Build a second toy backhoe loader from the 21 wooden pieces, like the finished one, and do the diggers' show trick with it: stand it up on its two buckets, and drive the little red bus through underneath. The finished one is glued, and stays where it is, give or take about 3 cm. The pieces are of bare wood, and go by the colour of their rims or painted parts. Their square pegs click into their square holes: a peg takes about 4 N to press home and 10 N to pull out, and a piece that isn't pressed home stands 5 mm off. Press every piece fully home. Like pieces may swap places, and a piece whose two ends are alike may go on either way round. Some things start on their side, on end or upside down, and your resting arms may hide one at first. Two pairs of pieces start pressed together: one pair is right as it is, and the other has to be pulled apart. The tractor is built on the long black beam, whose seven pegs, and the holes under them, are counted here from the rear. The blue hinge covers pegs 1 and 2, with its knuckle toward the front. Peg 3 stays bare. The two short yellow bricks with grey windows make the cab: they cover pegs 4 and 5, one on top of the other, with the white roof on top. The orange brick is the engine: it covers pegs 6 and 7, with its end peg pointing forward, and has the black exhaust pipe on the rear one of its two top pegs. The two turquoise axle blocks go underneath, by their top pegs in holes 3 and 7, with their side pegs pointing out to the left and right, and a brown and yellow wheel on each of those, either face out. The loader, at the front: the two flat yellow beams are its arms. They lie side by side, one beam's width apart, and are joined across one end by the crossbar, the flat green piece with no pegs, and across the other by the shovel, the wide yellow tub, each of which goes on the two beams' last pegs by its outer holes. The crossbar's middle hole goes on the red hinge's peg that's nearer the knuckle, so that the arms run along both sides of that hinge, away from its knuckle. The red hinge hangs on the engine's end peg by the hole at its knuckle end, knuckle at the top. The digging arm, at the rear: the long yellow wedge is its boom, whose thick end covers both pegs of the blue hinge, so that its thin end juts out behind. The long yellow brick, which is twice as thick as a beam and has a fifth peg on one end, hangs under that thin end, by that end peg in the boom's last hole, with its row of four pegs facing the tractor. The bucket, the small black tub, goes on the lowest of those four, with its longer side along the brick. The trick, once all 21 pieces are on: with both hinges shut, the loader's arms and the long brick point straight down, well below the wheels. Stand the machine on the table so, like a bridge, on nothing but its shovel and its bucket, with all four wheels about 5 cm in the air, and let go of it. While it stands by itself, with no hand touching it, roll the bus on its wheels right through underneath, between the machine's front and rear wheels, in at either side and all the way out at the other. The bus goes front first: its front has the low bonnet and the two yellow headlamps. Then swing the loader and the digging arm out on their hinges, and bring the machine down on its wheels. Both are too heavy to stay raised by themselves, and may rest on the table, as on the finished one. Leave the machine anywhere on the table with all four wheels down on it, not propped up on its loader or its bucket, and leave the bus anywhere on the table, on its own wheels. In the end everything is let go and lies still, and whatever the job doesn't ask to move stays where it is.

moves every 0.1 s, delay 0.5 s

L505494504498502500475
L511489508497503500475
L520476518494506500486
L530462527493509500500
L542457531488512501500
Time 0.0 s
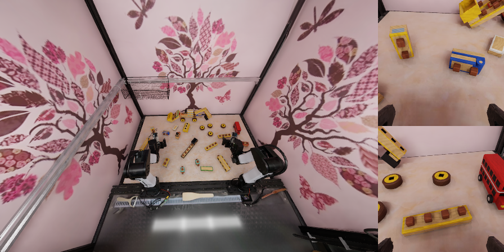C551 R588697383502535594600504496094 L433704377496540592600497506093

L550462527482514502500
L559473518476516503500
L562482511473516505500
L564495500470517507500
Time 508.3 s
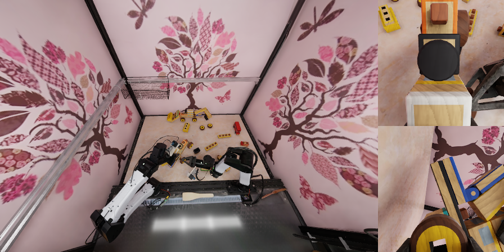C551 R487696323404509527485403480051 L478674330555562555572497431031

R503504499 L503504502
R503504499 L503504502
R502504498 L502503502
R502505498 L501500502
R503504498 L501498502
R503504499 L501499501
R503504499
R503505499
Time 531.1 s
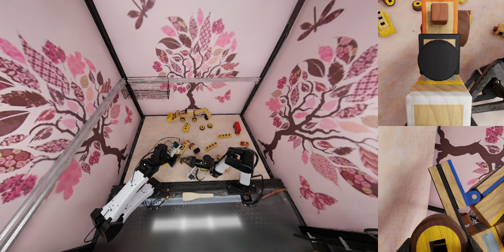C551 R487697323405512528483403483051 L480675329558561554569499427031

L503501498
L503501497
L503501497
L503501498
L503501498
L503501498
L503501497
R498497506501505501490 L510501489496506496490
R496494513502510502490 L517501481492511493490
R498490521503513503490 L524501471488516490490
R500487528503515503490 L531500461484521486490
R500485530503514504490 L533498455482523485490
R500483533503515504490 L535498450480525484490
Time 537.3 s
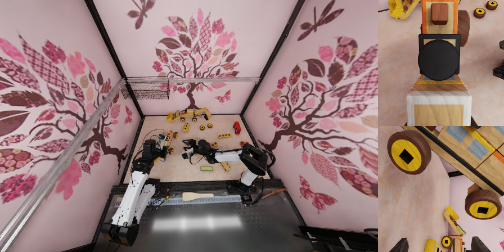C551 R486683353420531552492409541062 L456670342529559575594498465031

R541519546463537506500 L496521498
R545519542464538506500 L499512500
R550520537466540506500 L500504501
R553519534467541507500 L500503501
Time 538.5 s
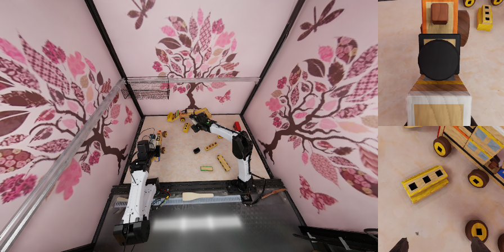C551 R511686407471576558576481562062 L442674343512561579599498487031

R515534500494508500500 L500506499
R511527499496504499500 L500506499
R509519499497503499500 L500505499
R509514499498502499500 L500503500
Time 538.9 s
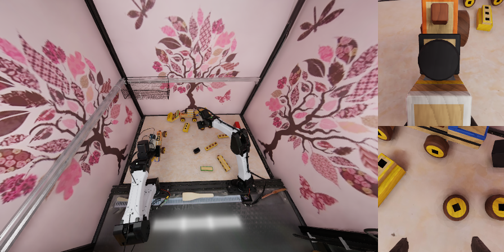C551 R530695415488586549596498527062 L442674343512561579599498487031

R509511498497502498500
R510510497497502498500
R510509496497502498500
R510508497497502498500
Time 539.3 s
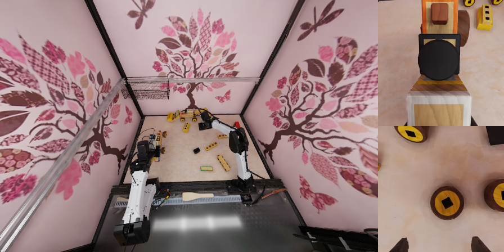C551 R532702416490588547598500521062 L442675343512561578599498486031

R510508496497502498500
R510509496497501498500
R510509496497501498500
R510509496497501498500
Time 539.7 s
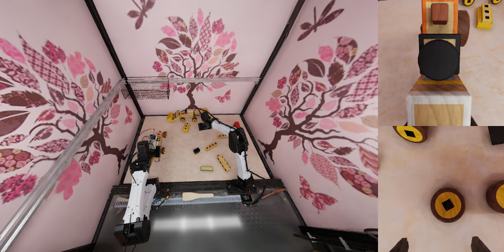C551 R532703416490587548598500521062 L442675343513561579599498486031

R511509495496501497500
R511509495496501497500
R510508496497501498500
R508508495497501498500
R508508495497501498500
R507506496497501498500
R507505496497501498500
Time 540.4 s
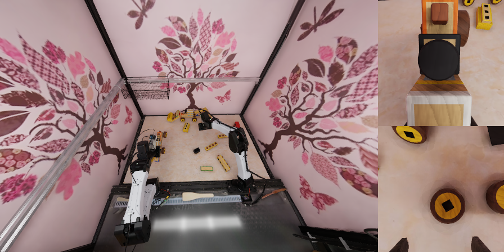C551 R532703417490587548598500520062 L442675343513561579599498486031

R507505496497501498500
R507505496497501498500
R507505496497501498500
R507505496497501498500
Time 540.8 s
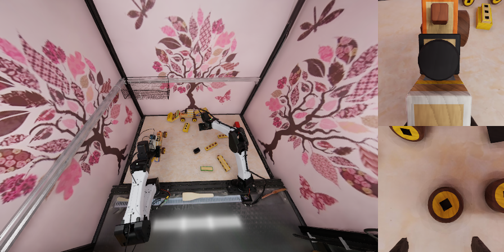C551 R533704416490588547598500520062 L442675343513561579599498486031

R506504497498501498500
R505504497
R503503498
R502503498
R502503498
R502503498
R502503498
R502503498
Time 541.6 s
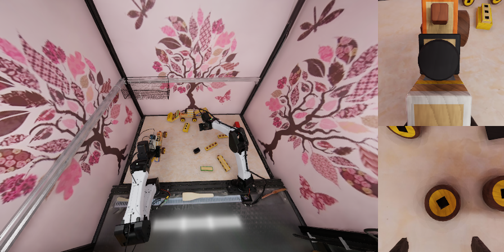C551 R534704416491588546598499519062 L442675343513561579599498486031

R502502498
R501501499
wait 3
R499503504500500500512
R499507508500500500512
R498514516500500500507
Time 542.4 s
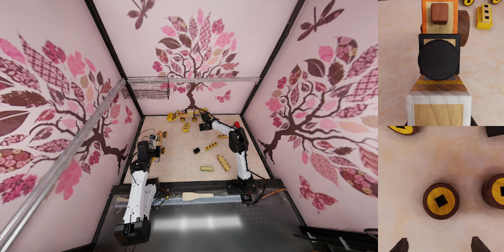C551 R534705415492589546598499519062 L442675343513561579599498486031

R496516524
R494513526
R493511524503499502500
R493505519503498502500
R492500517504498502500
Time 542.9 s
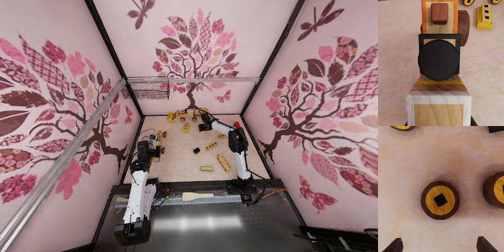C551 R535709416493590544598498519074 L442675343513561579599498486031

R492496515505498503500
R492497513504498503500
R493497511503498502500
R494497509503498502500
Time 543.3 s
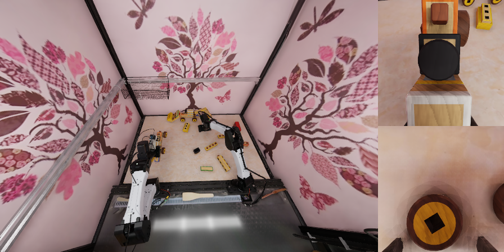C551 R535718421495591542598497517074 L442675343513561579599498486031

R494497507502498502500
R495497506502498502500
R495497506502498502500
R495497506502498502500
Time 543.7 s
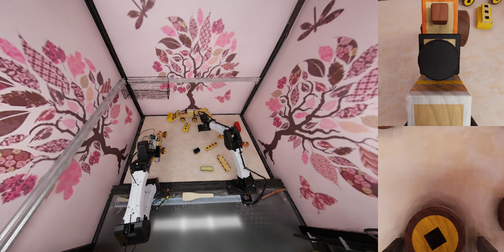C551 R534718423494590544598498517074 L442675343513561579599498486031

R495497506502498502500
R495497506502498502500
R495497505502498501500
R496497504
R497497502
R497497502
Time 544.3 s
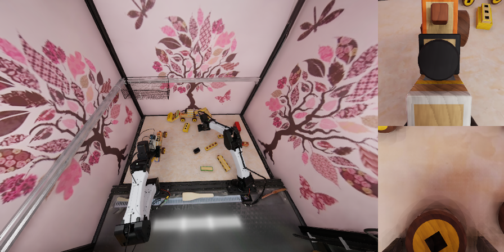C551 R534718423494590544598498518074 L442675343513561579599498486031

R497497501
R497497501
R497497501
R497497501
